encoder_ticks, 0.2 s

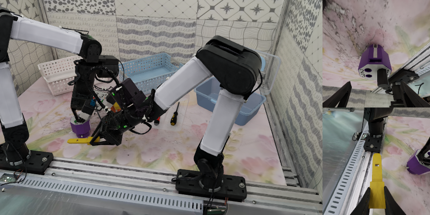R joints 73 80 31 9 -21 -17, 46 56 100, -15 80 -59, 98 17 -1, 23. L joints -48 95 69 -79 -8 21, 167 157 106, -11 28 -95, -94 -35 0, 85. Camera -486 -237 638, 80 13 -59, 16 -99 0
2884,2954,2404,2156,1806,1851,23,1508,3125,2828,1145,1962,2288,85

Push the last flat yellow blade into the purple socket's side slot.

2884,2954,2404,2156,1806,1851,11,1512,3125,2814,1149,1954,2308,86
